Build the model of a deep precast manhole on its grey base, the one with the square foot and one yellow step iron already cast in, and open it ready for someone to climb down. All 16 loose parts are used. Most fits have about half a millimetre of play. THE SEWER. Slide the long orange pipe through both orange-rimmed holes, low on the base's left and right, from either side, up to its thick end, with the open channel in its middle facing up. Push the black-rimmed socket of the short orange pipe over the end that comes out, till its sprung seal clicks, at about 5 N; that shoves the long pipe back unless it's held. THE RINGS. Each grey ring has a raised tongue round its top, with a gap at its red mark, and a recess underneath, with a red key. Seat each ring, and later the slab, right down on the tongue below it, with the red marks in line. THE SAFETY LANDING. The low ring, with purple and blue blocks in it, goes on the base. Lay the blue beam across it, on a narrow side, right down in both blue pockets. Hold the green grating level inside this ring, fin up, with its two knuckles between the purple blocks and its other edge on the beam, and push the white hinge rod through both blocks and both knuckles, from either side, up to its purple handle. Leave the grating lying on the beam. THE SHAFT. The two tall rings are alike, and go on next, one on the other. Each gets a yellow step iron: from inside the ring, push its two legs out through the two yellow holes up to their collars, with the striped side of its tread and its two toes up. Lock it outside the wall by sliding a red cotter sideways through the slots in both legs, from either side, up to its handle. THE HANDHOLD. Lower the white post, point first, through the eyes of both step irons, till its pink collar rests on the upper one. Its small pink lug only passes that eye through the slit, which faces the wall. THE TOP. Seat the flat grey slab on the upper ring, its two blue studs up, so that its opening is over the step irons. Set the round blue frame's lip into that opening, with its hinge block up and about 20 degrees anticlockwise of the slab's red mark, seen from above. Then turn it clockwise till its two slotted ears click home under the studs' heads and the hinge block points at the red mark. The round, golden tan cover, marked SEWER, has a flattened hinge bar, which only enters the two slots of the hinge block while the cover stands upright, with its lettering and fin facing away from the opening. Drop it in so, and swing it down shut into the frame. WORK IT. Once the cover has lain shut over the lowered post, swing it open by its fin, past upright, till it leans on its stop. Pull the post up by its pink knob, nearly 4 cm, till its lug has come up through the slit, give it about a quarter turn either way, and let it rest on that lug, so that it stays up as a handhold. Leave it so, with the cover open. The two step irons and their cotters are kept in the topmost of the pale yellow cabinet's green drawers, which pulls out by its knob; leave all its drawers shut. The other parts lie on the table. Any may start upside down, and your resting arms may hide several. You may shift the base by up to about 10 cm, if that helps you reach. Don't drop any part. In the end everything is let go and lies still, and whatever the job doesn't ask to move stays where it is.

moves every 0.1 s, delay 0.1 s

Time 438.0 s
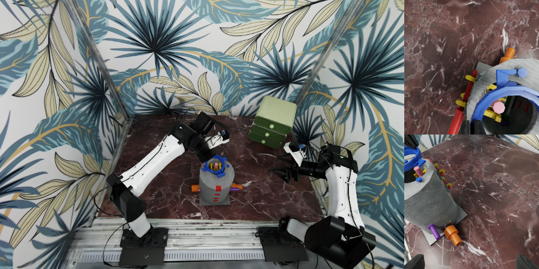C552 R585658338425550544559518579083 L519658347544588519539500408003

L505501502
L502501501
hold
L500498500
hold
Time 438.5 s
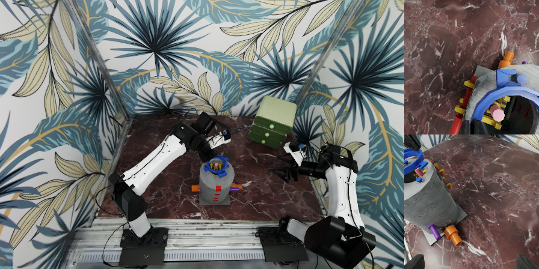C552 R585658338425550544559518579083 L521658348546587519538500408003

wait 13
L500503499
L501506499
L501506499
L501509500
L500510501
L499511501
L499510501
L499507501
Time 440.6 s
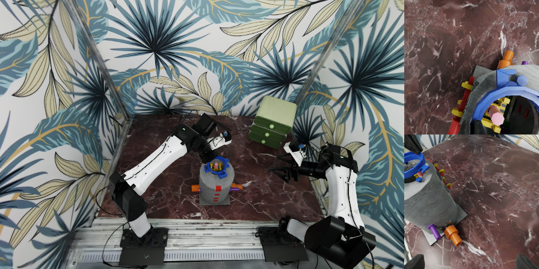C552 R585658338425550544559518579083 L522661347545587518538499407003

L499504501
hold
hold
L498501500
L498501500
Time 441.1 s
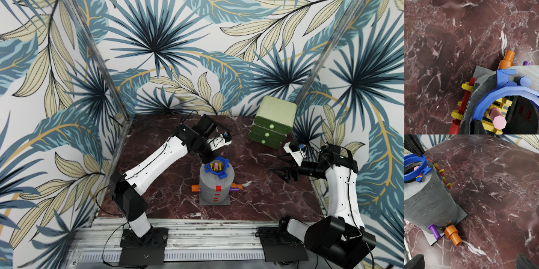C552 R585658338425550544559518579083 L522662348545587518538499407003

L498500500
L498498500
L498497500
L499497501
hold
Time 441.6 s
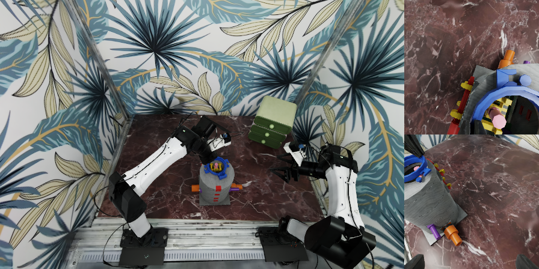C552 R585658338425550544559518579083 L522662347546587518538500407003

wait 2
L500503501
L499504501
L500505501
L499506500
L500508500
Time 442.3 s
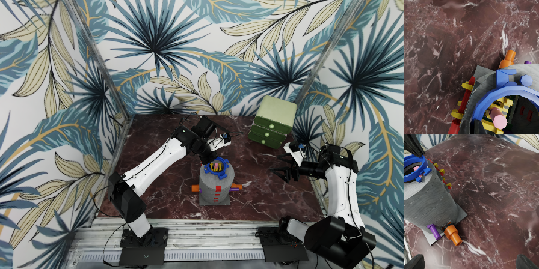C552 R585658338425550544559518579083 L521663347546587519538500407003

L500509500
L500507500
L500504500
L500504500
L500504500
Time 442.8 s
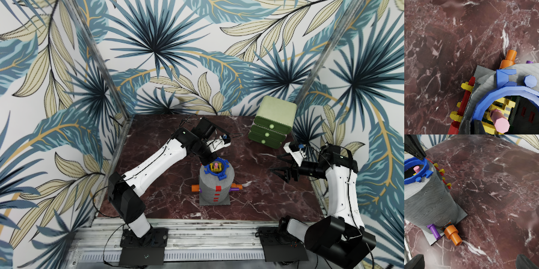C552 R585658338425550544559518579083 L522664347546587519538500408003

L499504500
L500504500
L500504499
L500504499
L500504500
L499504500
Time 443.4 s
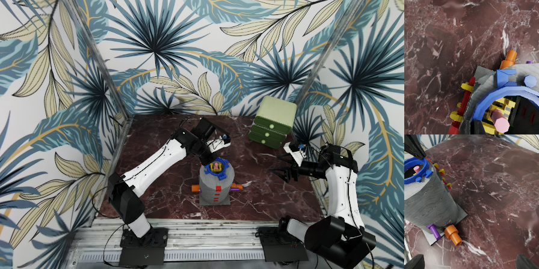C552 R585658338425550544559518579083 L522664347546586519538500408003

L500504500
L500504499
L500504499
L500504500
L499503501499502501498
L499503501498503501498
L501502501498507501498
L503503501499511501498
L504502501499514501498
L504502501499516501498
L504502501499516501498
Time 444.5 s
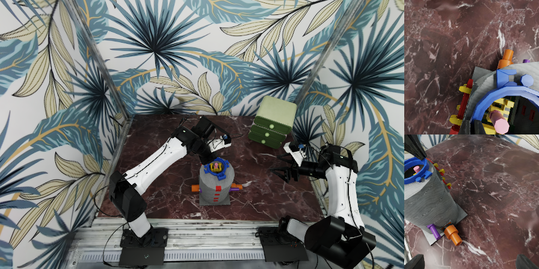C552 R585658338425550544559518579083 L522664348548586515531499405003

L504502500500515501498
L503502500500514501498
L503502500500513501498
L504502500499514501498
L504502500500514501498
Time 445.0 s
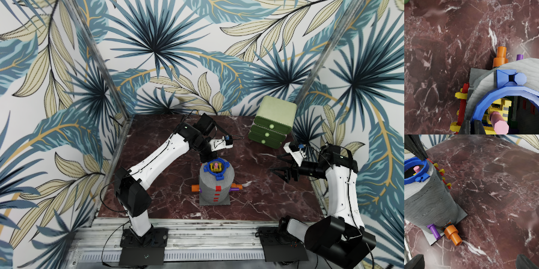C552 R585658338425550544559518579083 L524664348549587508517499401003

L503502500500514501498
L503502500500513501498
L503502500499512500498
L502502499499510500498
L502502499499508500498
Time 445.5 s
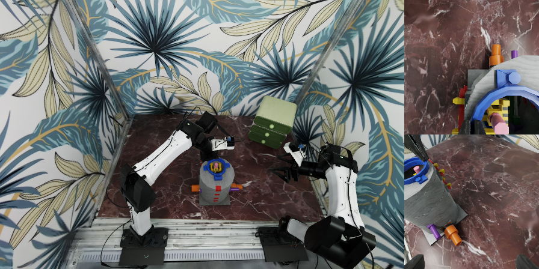C552 R585658338425550544559518579083 L525664348550587502505500400003

L501502500499506500498
L500502500499504501498
L500502500499504501498
L500502500499504501498
L500502499499503501498
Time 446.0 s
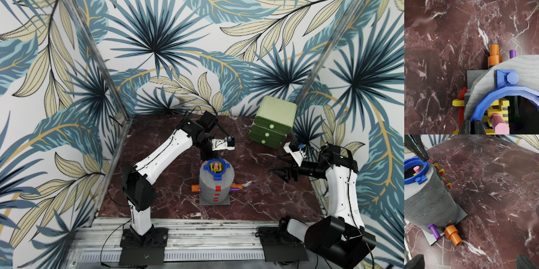C552 R585658338425550544559518579083 L525664348550587500501500400003

L499502499
hold
hold
hold
hold
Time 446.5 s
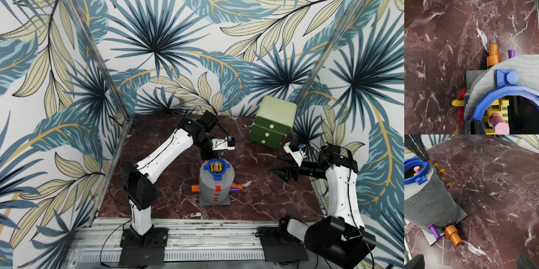C552 R585658338425550544559518579083 L526664348550587499500499400003

hold
hold
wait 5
L499501500500501500522
L499501500500501500522
L500500501499498500515
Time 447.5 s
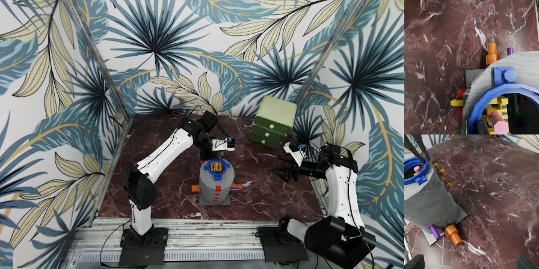C552 R585658338425550544559518579083 L525665348549587498496500400016

L501496501499495499500
L501493502500495498500
L501492502500495498500
L501493502500496498500
L501493502501497498500
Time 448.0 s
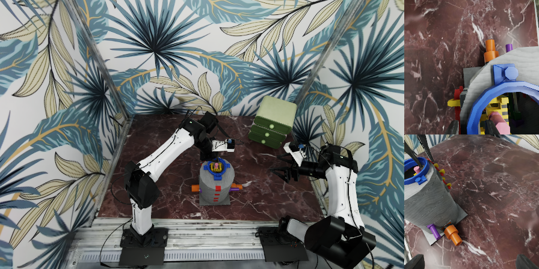C552 R585658338425550544559518579083 L525667347548588496496498400023

L501493502502498498500
L501493501
L500494500
L500494499
L499496499
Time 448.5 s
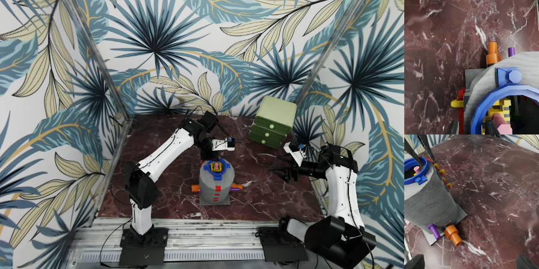C552 R585658338425550544559518579083 L525666348549587498499498400023

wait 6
L499498499
L498494499
L494488499
L490482500
L479476501502500501500
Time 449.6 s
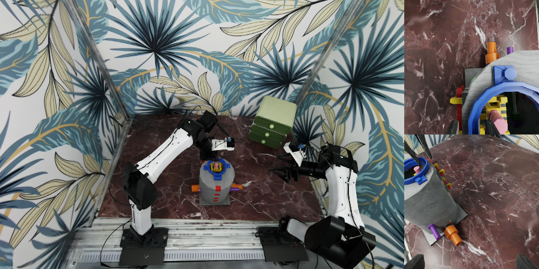C552 R585658338425550544559518579083 L524664348549587498499499400023

L470475501503500502500
L450480497505500506500
L435483495508501509500
L424494493510501513500
L421505492509502517500
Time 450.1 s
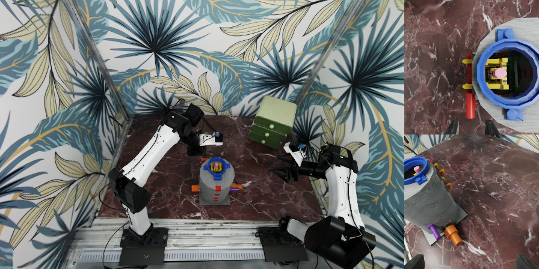C552 R585658338425550544559518579083 L508656349545589506502506400023

L423523501508504520500
L425535511507505522500
L425548518506506524500
L426551524506507524500
L426550521505508524500
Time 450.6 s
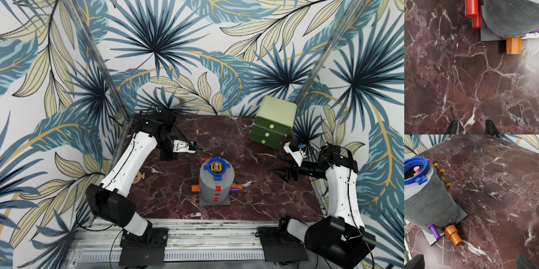C552 R585658338425550544559518579083 L477666349523597513501513401023

L424548518505509523500
L426545509502509523500
L427542503501510522500
L429540495498510522500
L427541487495510522500
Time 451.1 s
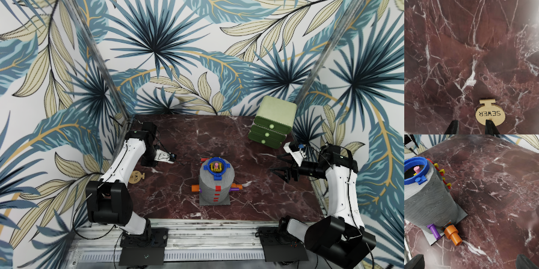C552 R585658338425550544559518579083 L447687351496599512492512401023

L435540484494509519500
L443539482493509517500
L461529489495508512500
L474521495497507508500
L486512501499505505500
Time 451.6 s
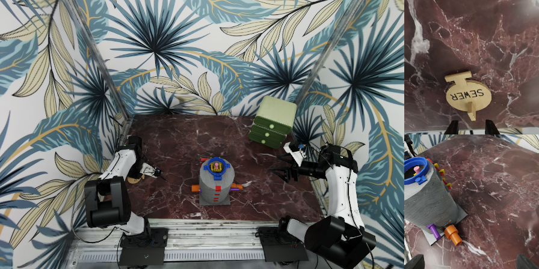C552 R585658338425550544559518579083 L425703344478597505485502401023

L492509500498503503500
L496506499497502502500
L497505497496501501500
L498506495496501500500
L498506495496501500500
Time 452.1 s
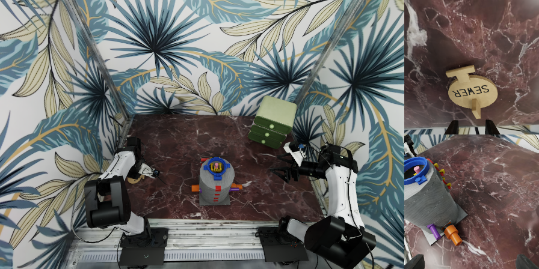C552 R585658338425550544559518579083 L423704345475596508482503402023

L499506495496501500500
L500506495496500500500
L500504496497500500500
L500502497
L501500497
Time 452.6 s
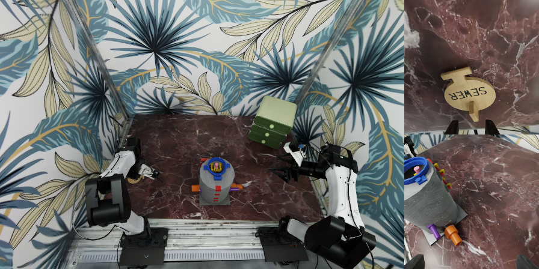C552 R585658338425550544559518579083 L422705344474597506481501402023

L501500498
hold
hold
hold
hold
